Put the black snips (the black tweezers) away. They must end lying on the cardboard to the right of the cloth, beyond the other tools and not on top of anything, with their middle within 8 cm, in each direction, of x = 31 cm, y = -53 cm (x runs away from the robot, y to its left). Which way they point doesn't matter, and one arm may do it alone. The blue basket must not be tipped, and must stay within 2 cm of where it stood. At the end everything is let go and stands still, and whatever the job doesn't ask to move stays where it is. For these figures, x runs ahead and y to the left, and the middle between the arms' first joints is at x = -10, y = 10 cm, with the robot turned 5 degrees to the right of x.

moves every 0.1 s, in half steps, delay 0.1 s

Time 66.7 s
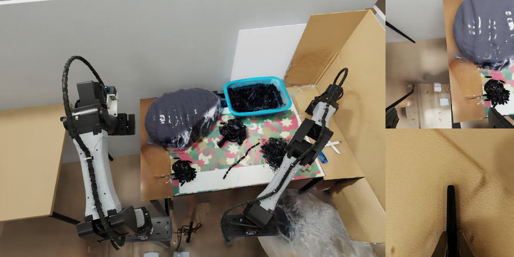C560 R642734405535584543578499438012 L432662347497588547600501504094

R500510500
R500510500
R500510500
R500510500
R500510500
R500510500
R500510500500500500519
R498510500500500500519
R496510497500500502512
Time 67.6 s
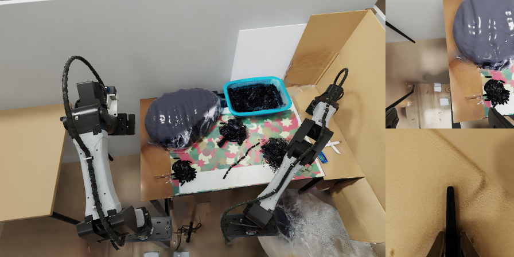C560 R642734405535583543579499438018 L432662347497588547600501504094

R497510494
R497510494
R497510494
R495490491
R493472489
R483440473
R471410460
R459390444498502500508
R454374439502502498508
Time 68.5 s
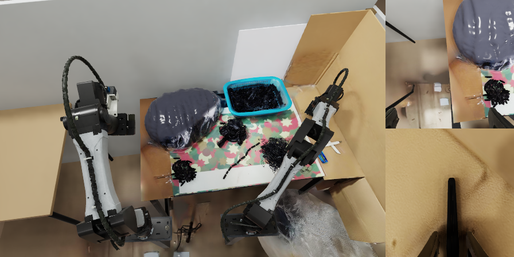C560 R639733402532586541579500439032 L432662347497588547600501504094

R459364444509502491512
R463364448514502488508
R461378448514502488511
R461388448514500488508
R476406468514500488500
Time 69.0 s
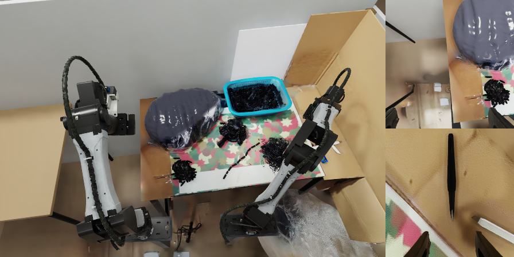C560 R629722388529588537579500439050 L432662347497588547600501504094

R476410466516502488507
R471412460516502488507
R471418462514502488500
R471410462516502486507
R469410459516502486507
